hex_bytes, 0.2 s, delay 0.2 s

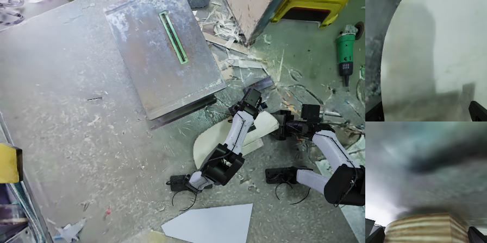R 437 1049 90, -51 84 18, -9 16 -98, 93. L 285 1027 103, 26 96 -9, 41 -20 -89, 95. Camera 1072, 0 100 10, 100 0 0

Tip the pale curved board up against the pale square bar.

7F08177DA88C7AF7B209080A8417A48327FF820000
